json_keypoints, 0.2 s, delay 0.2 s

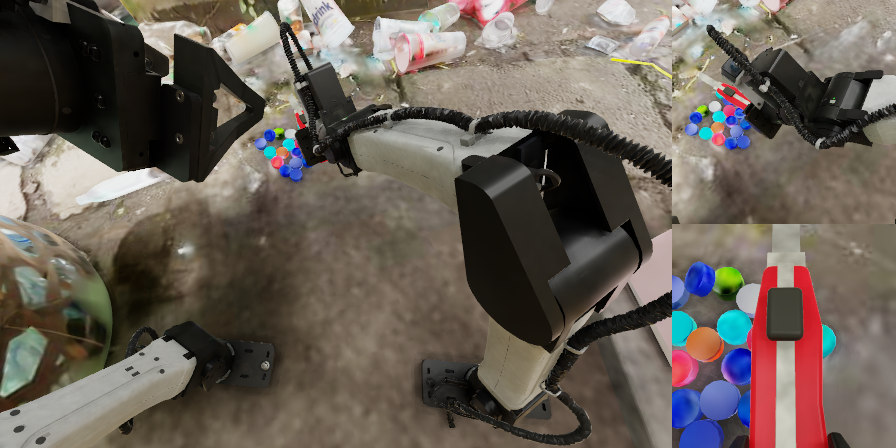R 438 93 90, 58 36 -74, 53 -85 0, 35. L 222 122 413, 68 -33 -66, -44 -90 0, 94. Camera 57 -2 557, 38 7 -92, 9 -100 -4
{"right": {"points": [369.3, 50.0, 178.0, 423.9, 116.2, 89.6, 452.9, 69.2, 89.6]}, "left": {"points": [140.3, 161.3, 491.3, 196.8, 70.4, 412.7, 246.8, 172.9, 412.7]}}

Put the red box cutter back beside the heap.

{"right": {"points": [386.7, -12.8, 177.1, 454.7, 34.2, 89.6, 463.9, 16.5, 89.6]}, "left": {"points": [140.5, 161.5, 491.4, 196.7, 70.5, 412.6, 246.8, 172.8, 412.6]}}
